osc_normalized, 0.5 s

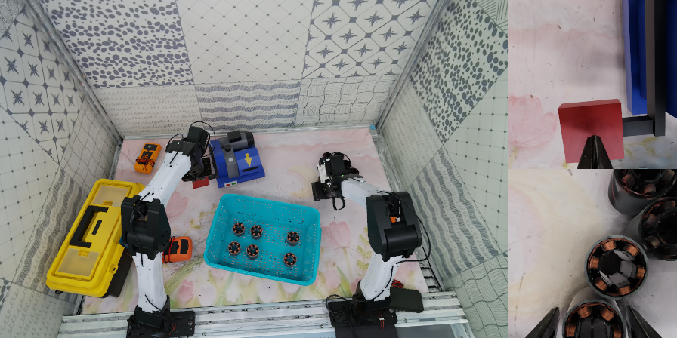R 422 -264 22, 42 4 -91, 9 -100 -1, 61. L 466 198 114, 29 5 -96, 13 -99 -1, 2. Camera -108 22 995, 56 -2 -83, -6 -100 -1

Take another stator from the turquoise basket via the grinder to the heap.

[-0.109, 0.083, 0.365, 0.002, 0.015, 0.156, -0.31, 0.000, 0.000, 0.000, 0.000, 0.000, 0.000, 0.96]
